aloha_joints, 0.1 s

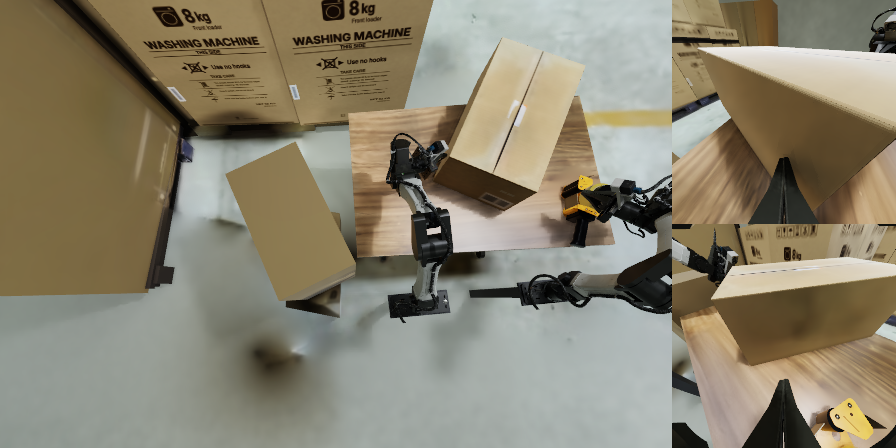R joints -45 86 59 -60 -70 -86, 291 -299 189, 68 65 -35, 69 -73 -2, 0. L joints 4 121 80 0 73 38, 483 101 150, 28 -94 -19, -96 -29 2, 0. Camera 47 456 1193, 22 3 -97, -10 -99 -5
[0.072, 2.110, 1.396, 0.002, 1.279, 0.671, 0.00, -0.792, 1.505, 1.025, -1.044, -1.216, -1.507, 0.00]

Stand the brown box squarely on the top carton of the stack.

[-0.005, 1.943, 1.262, -0.110, 1.245, 0.744, 0.00, -0.792, 1.505, 1.025, -1.044, -1.216, -1.507, 0.00]
